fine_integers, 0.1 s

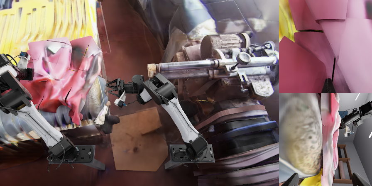R 367 139 -1, 5 100 -5, 1 5 100, 78. L 449 598 40, 58 9 -81, -6 -99 -15, 0. Camera -123 -27 887, 46 -1 -89, -1 -100 1
36734,13944,-119,669,22597,21444,7849,44903,59814,4035,-28683,1520,-9097,0

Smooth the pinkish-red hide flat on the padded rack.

36719,13935,-143,645,22593,21457,7953,45075,55194,3396,-29514,1786,-9105,0
